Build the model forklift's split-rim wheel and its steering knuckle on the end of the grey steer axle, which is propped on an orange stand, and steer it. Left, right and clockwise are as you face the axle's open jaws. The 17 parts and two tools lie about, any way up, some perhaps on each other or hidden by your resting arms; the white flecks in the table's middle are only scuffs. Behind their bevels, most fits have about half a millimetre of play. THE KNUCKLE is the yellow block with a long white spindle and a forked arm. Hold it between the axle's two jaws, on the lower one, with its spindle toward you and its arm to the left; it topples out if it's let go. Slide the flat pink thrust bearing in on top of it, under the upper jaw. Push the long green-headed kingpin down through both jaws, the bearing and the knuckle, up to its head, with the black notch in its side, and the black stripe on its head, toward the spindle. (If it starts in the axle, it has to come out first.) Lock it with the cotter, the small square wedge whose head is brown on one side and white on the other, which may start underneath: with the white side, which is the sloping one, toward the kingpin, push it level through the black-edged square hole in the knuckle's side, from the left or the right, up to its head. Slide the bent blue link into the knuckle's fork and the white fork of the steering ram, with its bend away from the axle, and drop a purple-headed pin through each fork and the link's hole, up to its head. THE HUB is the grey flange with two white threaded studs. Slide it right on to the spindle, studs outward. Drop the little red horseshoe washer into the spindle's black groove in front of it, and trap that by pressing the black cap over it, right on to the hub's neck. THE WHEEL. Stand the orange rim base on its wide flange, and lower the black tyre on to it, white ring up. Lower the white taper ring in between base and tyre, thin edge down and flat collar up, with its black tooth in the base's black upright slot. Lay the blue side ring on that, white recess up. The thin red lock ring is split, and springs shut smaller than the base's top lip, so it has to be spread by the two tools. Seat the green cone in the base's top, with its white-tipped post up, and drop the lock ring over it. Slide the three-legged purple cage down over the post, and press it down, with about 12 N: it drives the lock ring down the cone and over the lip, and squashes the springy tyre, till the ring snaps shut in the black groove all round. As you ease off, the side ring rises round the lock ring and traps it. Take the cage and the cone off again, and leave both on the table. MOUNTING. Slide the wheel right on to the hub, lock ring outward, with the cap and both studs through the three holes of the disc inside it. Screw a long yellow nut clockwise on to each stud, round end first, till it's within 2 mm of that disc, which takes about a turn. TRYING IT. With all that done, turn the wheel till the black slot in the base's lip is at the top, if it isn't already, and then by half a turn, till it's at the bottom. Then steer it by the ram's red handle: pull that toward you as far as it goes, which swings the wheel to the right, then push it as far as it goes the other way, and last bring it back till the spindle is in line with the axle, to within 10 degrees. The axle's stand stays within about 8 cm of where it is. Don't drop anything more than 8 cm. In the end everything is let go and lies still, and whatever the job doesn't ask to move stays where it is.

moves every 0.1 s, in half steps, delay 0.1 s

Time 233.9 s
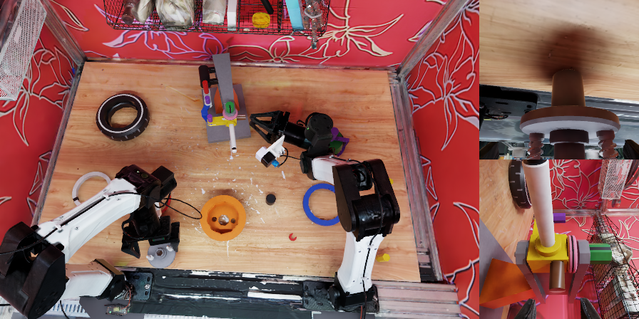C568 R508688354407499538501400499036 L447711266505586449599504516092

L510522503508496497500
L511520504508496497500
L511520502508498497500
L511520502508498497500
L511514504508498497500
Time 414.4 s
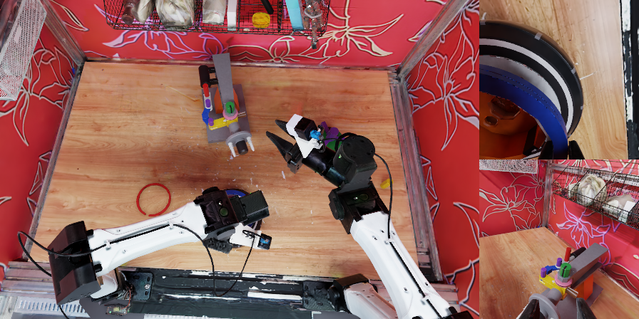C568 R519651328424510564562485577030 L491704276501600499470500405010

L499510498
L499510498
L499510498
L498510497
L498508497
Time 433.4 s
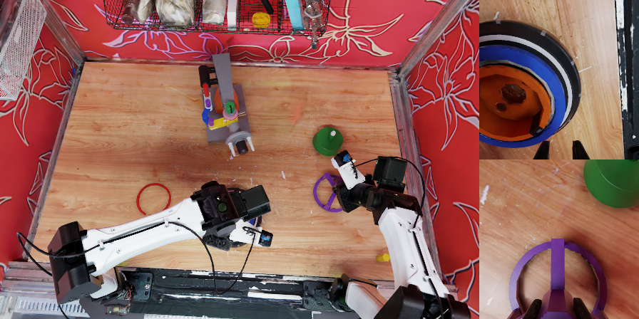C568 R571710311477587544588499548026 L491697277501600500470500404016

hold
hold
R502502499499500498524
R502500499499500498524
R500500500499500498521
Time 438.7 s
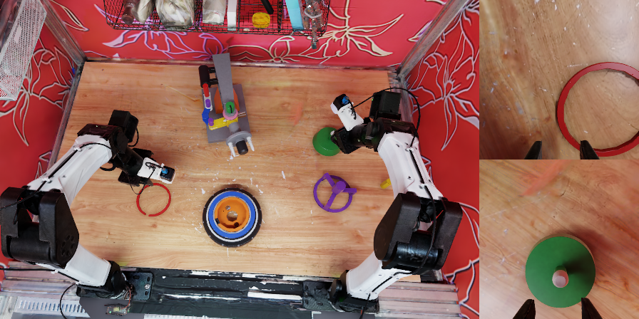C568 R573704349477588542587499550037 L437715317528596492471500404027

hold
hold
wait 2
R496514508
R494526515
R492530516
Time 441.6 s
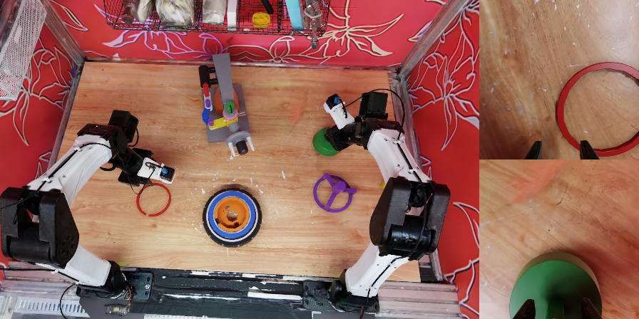C568 R571713355477587543587499549037 L437715317528596492471500404027

R500498500501500502464
R500498500501500502464
R500498500503500500484
R500498500501500502488
R500498500500500500488
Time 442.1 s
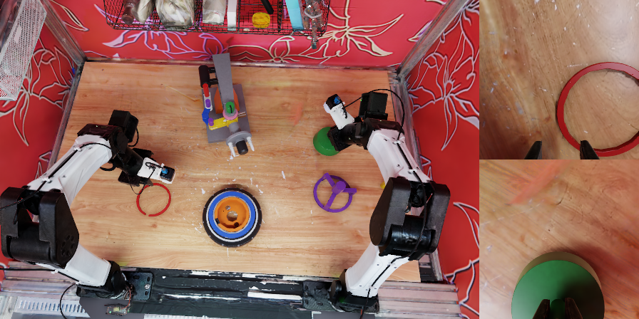C568 R571713355477587543587499549014 L437715317528596492471500404027

R500498500500500500488
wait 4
R496470495500496500490
R490442490500492500490
R473422475500478500490
R457404467504466499490
R439400459508454501490
R427404453510446503490
R443430465508458501490
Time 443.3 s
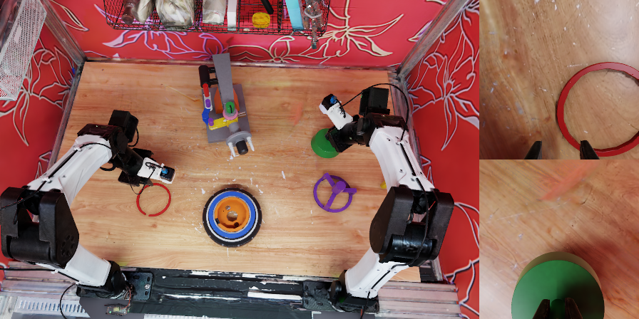C568 R566705349472589537580500560014 L437715317528596492471500404027

R444442460507456502490
R441444455507452502490
R432440446507444502490
R423432445508440504490
R422432444509440506490
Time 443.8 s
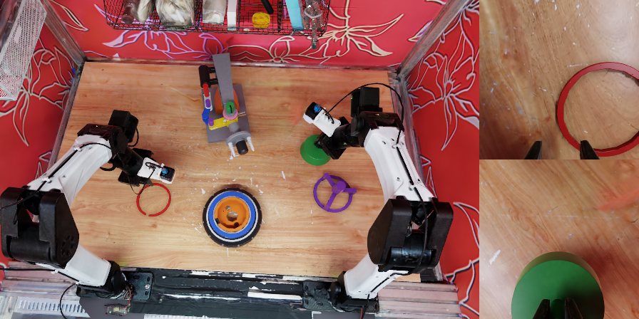C568 R557701342464589527563501578014 L437715317528596492471500404027

R424436440509440506490
R426442436506440505490
R425444434506440505490
R426446436505440506490
R426448433505440506490
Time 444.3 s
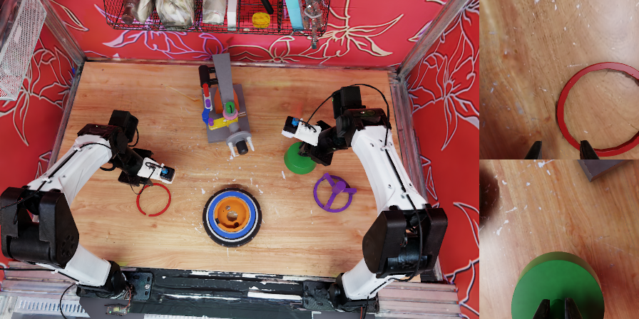C568 R541694331456589513529500596014 L437715317528596492471500404027

R428450432505440506490
R430454430503440508490
R431458429502442509490
R433462428500442507490
R433468428500442507490
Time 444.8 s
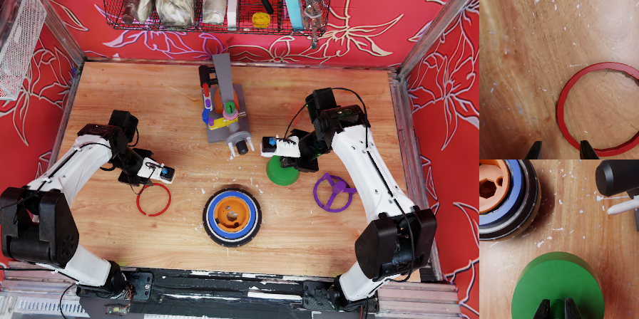C568 R527690321454589498493499600014 L437715317528596492471500404027

R433472428498442507490
R434478430496442505490
R437484430494444505490
R437492430492444503490
R438498429490444503490
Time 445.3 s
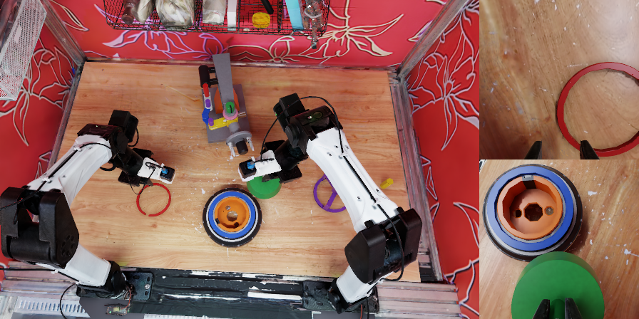C568 R513688309457589484458496591014 L437715317528596492471500404027

R440500430491444502490
R445500434491448502490
R464498447491462502490
R472498453491468502490
R477498460491472502490
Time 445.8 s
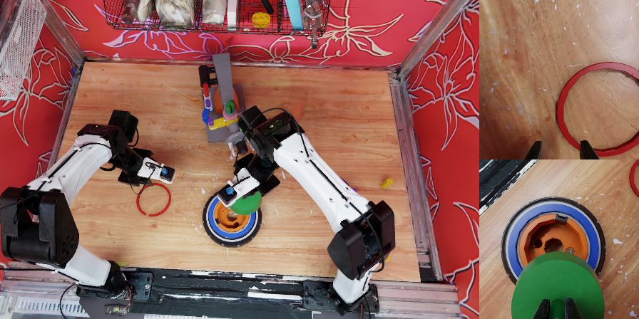C568 R501689299464589471431496573014 L437715317528596492471500404027

R475500461490472500490
R478500464490476500490
R485500466492478499490
R490498470492482499490
R492496473492484499490
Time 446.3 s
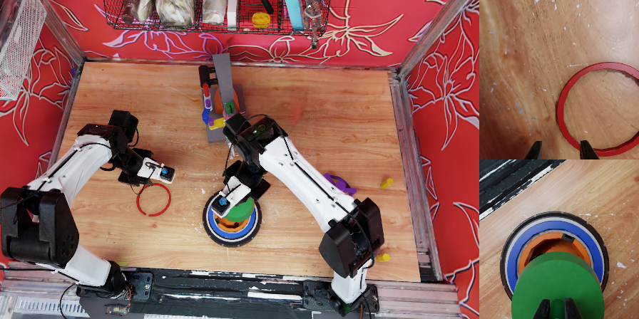C568 R496691295468588466422496562014 L437715317528596492471500404027

R492498473490486497490
R492498473490486497490
R492498473490486497490
R495496476490488497490
R500496480490492497490
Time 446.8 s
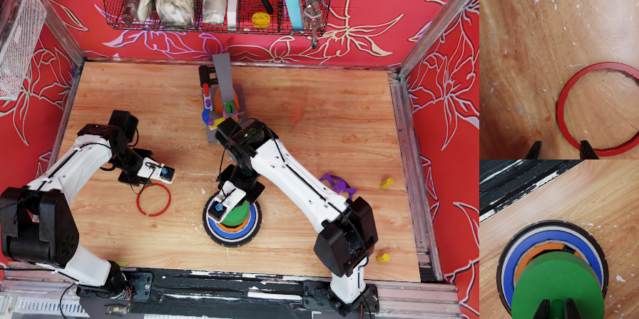C568 R494692292470588463417496556014 L437715317528596492471500404027

R505494484490496497490
R506492485492496496490
R506494485492496496490
R506492485492496496490
R506494485492498496490
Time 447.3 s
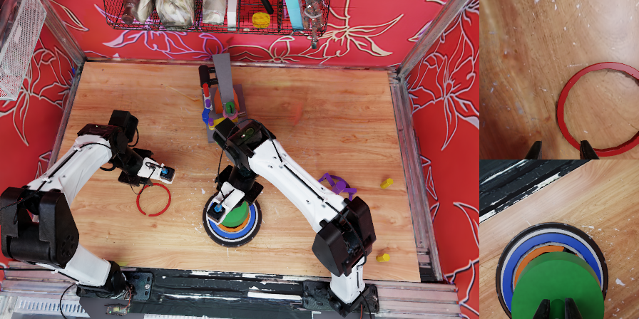C568 R493692292471588463416496555014 L437715317528596492471500404027

R505496486493498498490
R503498490494500499490
R499498496
hold
hold
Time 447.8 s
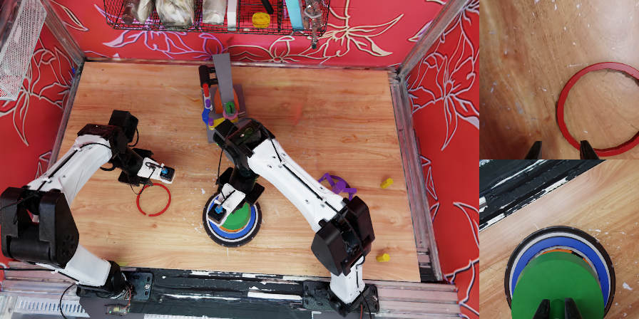C568 R494692290473587459416499554014 L437715317528596492471500404027

hold
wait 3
R497506500
R496510498498500501490
R496516498
R498522497
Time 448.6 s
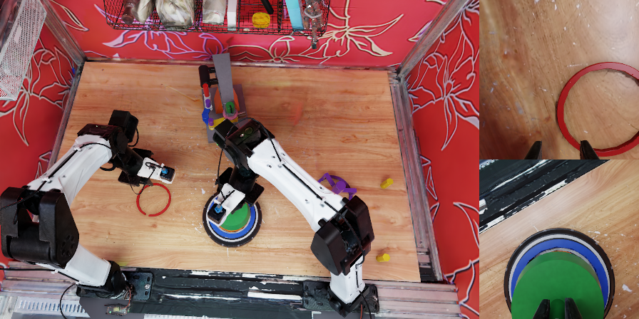C568 R494691290472587459416499554014 L437715317528596492471500404027

R498522497
R499518498
R497512500
R499510498
R499510498
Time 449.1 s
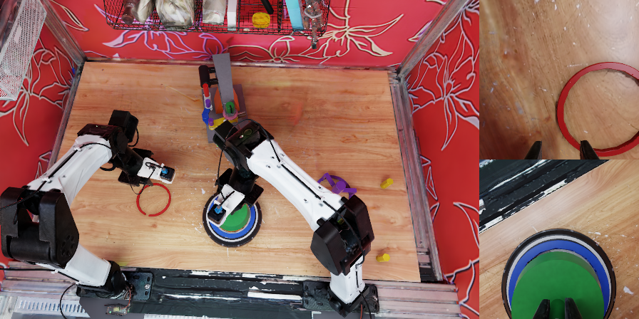C568 R493693290472587458416499554014 L437715317528596492471500404027

R499510498
R499508498
R500506500
hold
hold
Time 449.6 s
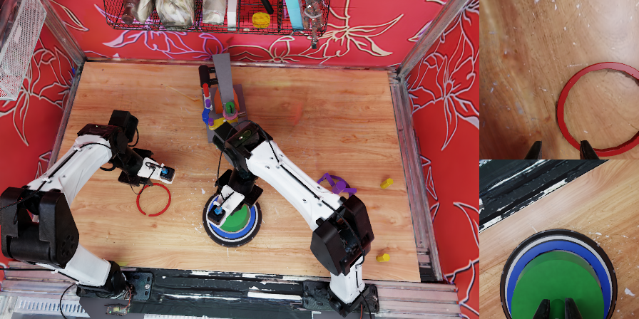C568 R493694289472587458416499554014 L437715317528596492471500404027

hold
R502506499
R502510499
R500514500
R500512503
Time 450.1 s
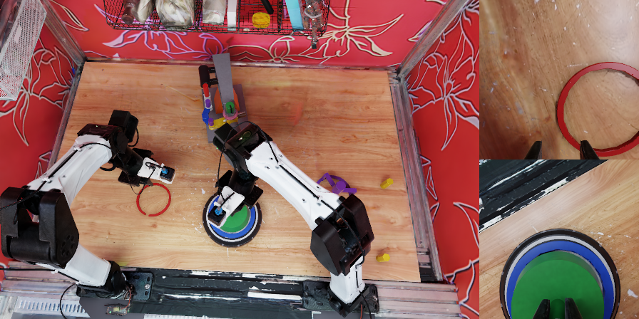C568 R493695289473586458416499554014 L437715317528596492471500404027

R500512503
R500510503
R500510503
R500510503
R500510503
R500510503
R500510503
R500510503
R500510503
R500510503
R500510503
R500510503
R500510503
R502506506
R503500510
R502502513
R502504513
R502508509
R499512506
R499512506
R500512507
R500512507
R500512507
R500512507
R500512507
R500512507
R500512507
R500512507
R500512507
R500512507
R500512507
R500512507
R500504507
R500496507
R500494507
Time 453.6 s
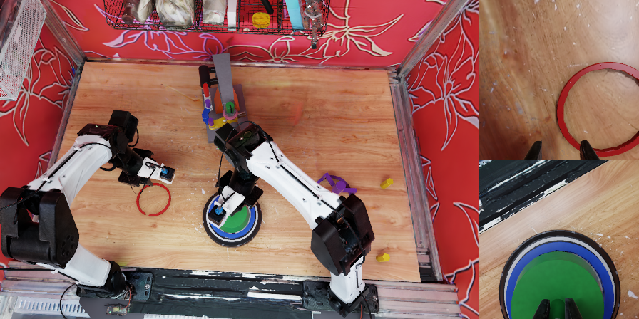C568 R493695289472586457416499554014 L437715317528596492471500404027

R500490507
R500490507
R500490507
R500490507
R500490507
R504490505
R506492501
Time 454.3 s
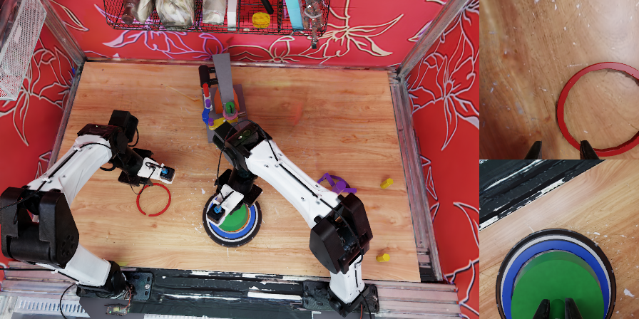C568 R493695290471586458416498554014 L437715317528596492471500404027

R508494497
R506496498
R503498498
hold
hold
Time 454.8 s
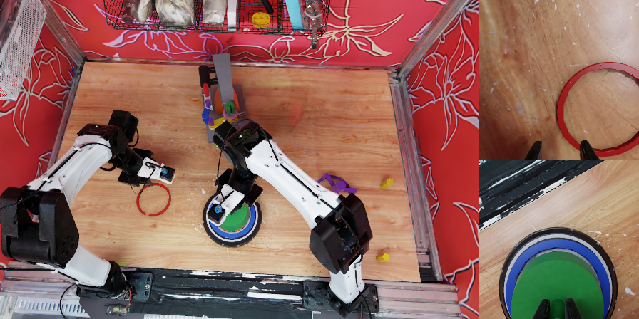C568 R493694290473587458416499554014 L437715317528596492471500404027

hold
R500504500
R500510500
R500516500
R500518500
R500516500
R498510501
R498508501
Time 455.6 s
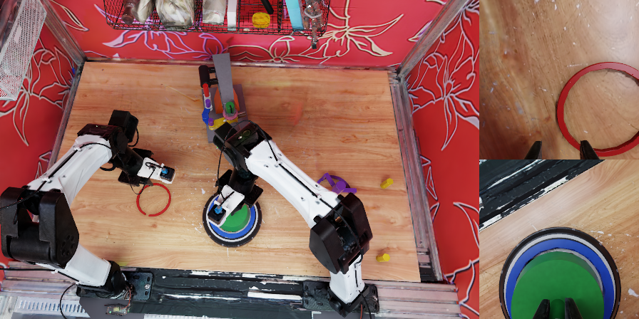C568 R494696290473586458416500554014 L437715317528596492471500404027

R498506501
R498506501
R500506500
hold
hold
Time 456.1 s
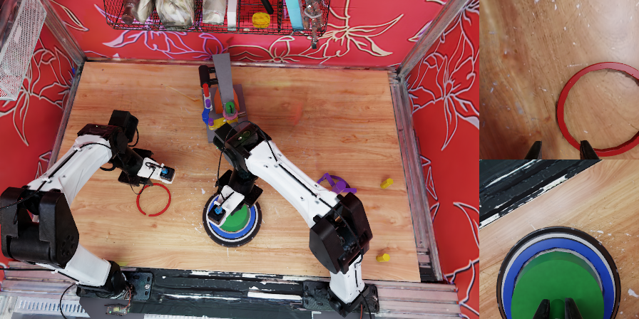C568 R493696290473586458416499554014 L437715317528596492471500404027

hold
hold
hold
R500502500500500500525
R500502500500500500525
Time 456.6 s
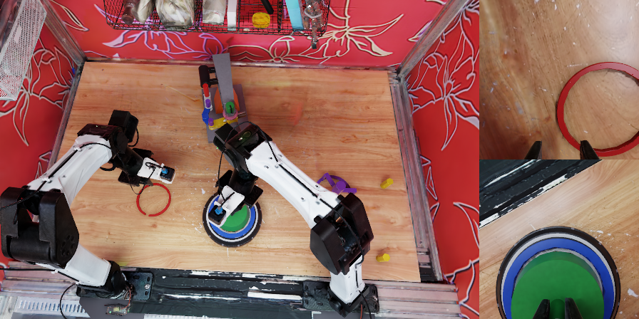C568 R493697290472587458416499554015 L437715317528596492471500404027

R500500500500500500520
R497496502
R498496501
R498496501
R500496503
R500496503
R498496501
R498496501
R498496501
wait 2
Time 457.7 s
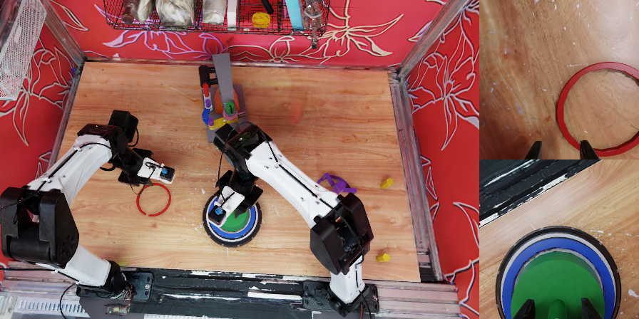C568 R493697290472587458416499554037 L437715317528596492471500404027

hold
hold
R511486514 L498500501
R521474531
R531466541499502498500
R540472543496502495500
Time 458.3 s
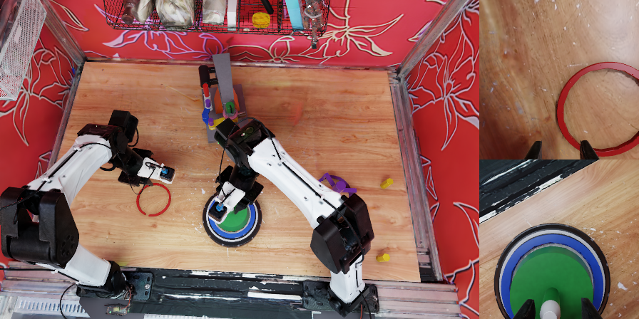C568 R494692293470587461416495554037 L437715317528596492471500404027

R554486542496510491512
R564492542497518490512
R571494534495522486507
R579492531495526486500
R581486527496530485500
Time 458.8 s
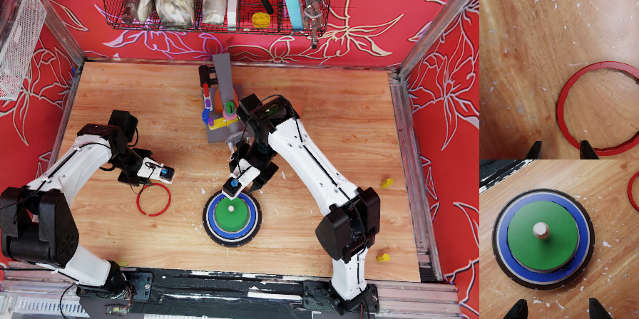C568 R502688306465588469422491562049 L437715317528596492472500404027

R571484517496528488500
R580482512498534487500
R584482509496538485500
R572488503495534486500
R576492508496536488500
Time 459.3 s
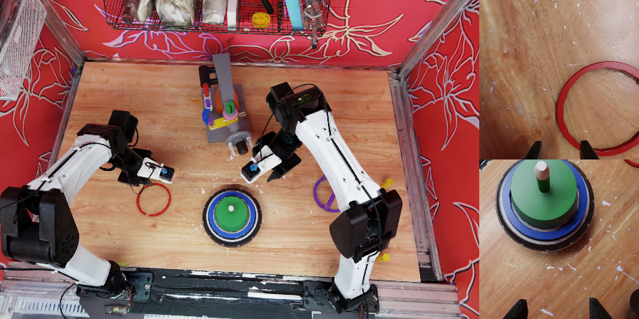C568 R516686314463590478436493576049 L437715317528596492472500404027

R580498507495538486500
R567500502496532488500
R573500507499536488500
R578502506499540488500
R562504506500534490500
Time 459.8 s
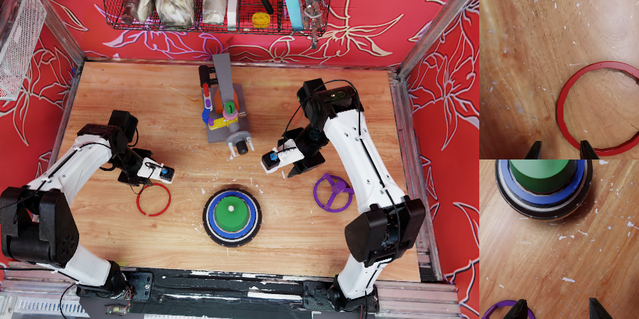C568 R530685316464592483453498588049 L437715317528596492472500404027

R569506508503538490500
R573510507503540490500
R558510504503532490500
R568512506503536490500
R572516506504540489500
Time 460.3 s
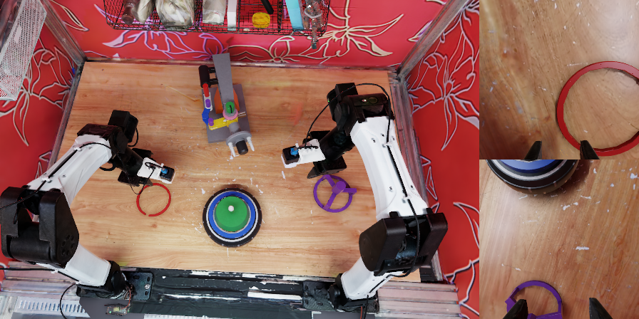C568 R544685317466593491475500597049 L437715317528596492472500404027

R558516501504532492500
R564520499503536490500
R569524498504540489500
R555524496503532490500
R560530497504536492500
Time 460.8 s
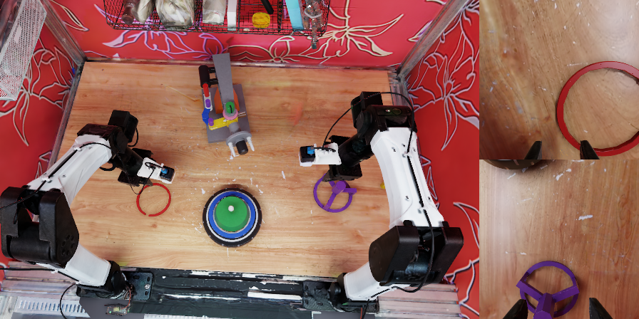C568 R556689315468595497496502600049 L437715317528596492472500404027

R558532496506534491500
R555536493504532492500
R549534495506530491500
R540532500507524492500
R532530499507520492500
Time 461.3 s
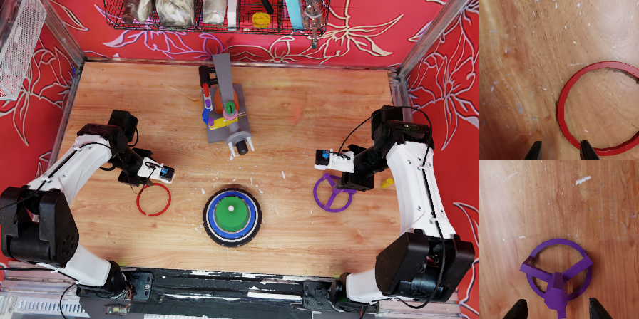C568 R566695312472596502515502599049 L437715317528596492472500404027

R528524501505518494500
R524520502505514494500
R521518501505514494500
R520518500504512495500
R520518500504512495500
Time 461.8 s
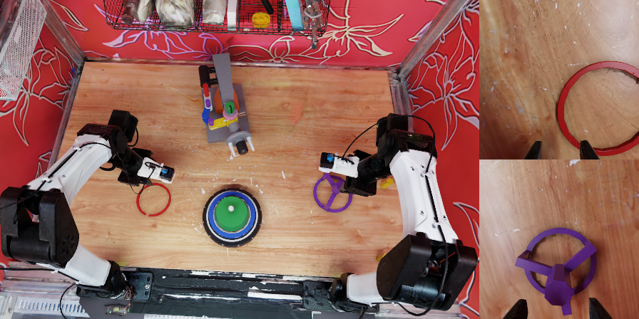C568 R570698311474596505522502597049 L437715317528596492472500404027

R520516500504512495500
R514514499504510495500
R511510502505508496500
R510506503505506496500
R508506501505506496500
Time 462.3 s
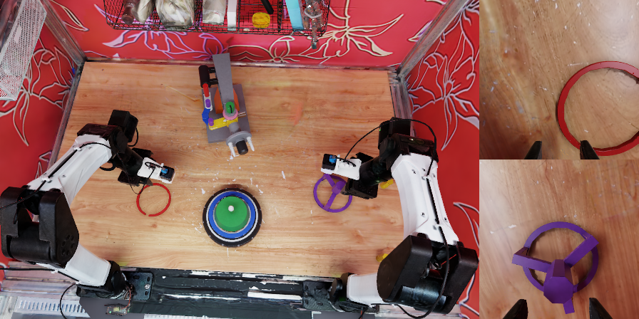C568 R572700310475597506527501596049 L437715317528596492472500404027

R506504501503504498500
R506504501
R506502501
R504504502
hold
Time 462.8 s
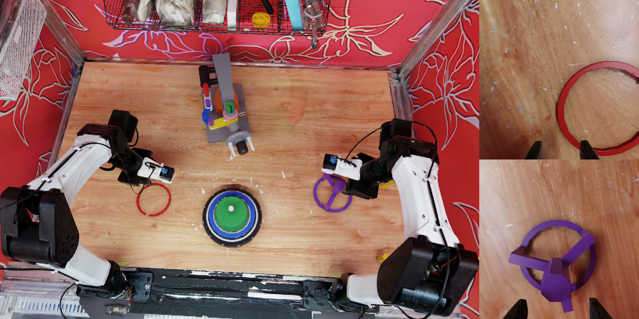C568 R573701311476597508528499596049 L437715317528596492472500404027

hold
hold
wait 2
L506516498
L510528497
L512536496
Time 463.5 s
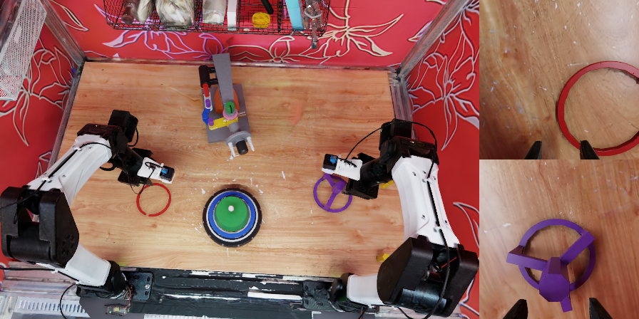C568 R573701311476597508529499596049 L437715317528596492472500404027

L511538494
L512534496
L513530498
L512526499
L510526497
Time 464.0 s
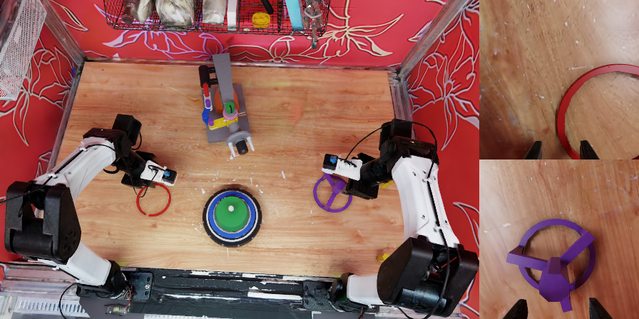C568 R573701311476597508529499596049 L438720317528596491471500404027

L510526497
L512526493
L511522494
L509516496
L508512497
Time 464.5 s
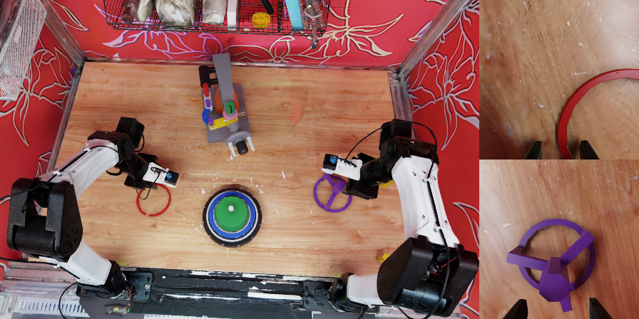C568 R573701311476597508529499596049 L438723317527596492471500404027

L508510494
L508510494
L505508494
L503504498
hold
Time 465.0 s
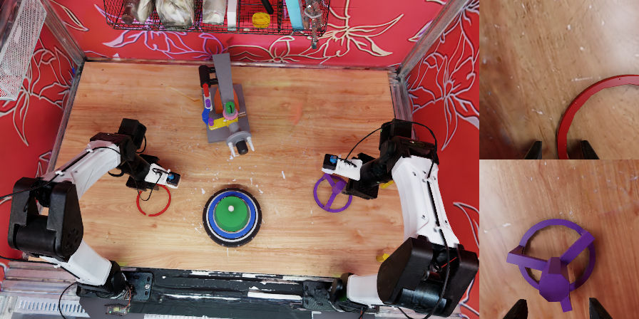C568 R573701311476597508529499596049 L439724316527596492472500404027

hold
L502500499500502500472
L502500499500502500472
L500500497500502500489
L499500498500502500494
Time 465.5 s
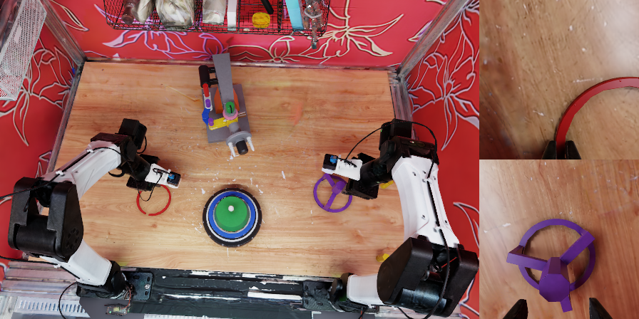C568 R573701311476597508529499596049 L439724317527596492472500404006

L499500498500502500494
L499500498500502500494
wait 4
L500468500
L501436502503500500494
L504396505507500500494
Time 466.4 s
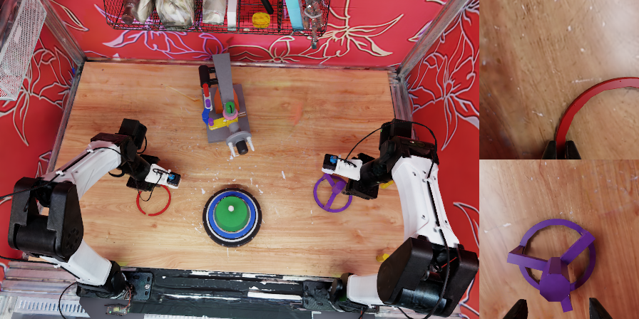C568 R573701311476597508529499596049 L439724316527596491471499404006

L510362513516498498494
L517342512520498497494
L520340503519498495494
L527346492516496495494
L531350484514494495494
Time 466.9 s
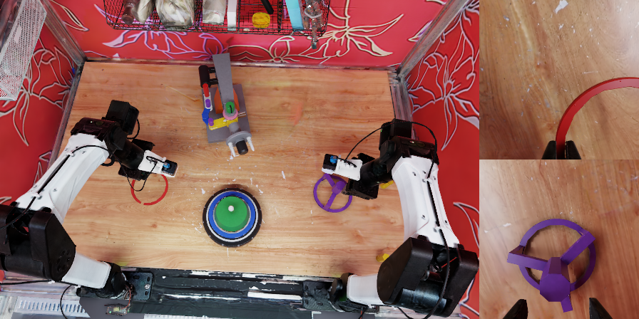C568 R573701311476597508529499596049 L442700320529596502470511405006

L540350480515494494494
L546350478516494491494
L555356473516492488494
L563360470518492487494
L576374468514492485494
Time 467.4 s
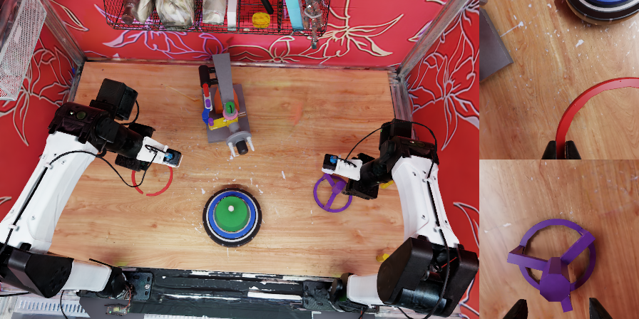C568 R573701311476597508529499596049 L452674319534593512469523408006

L585382466511492482494
L585410473507490482494
L584440479501490484494
L579468488496490488494
L580490492491490492494
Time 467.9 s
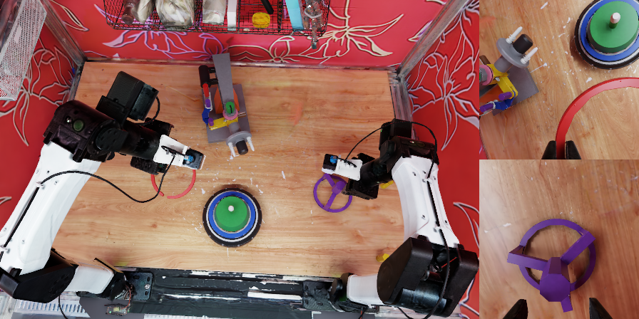C568 R573701311476597508529499596049 L470657312542589516469531410006

L582500496492490493494
L580504497492490493494
L574518499494490495494
L571528504495490496494
L568536506496492498494
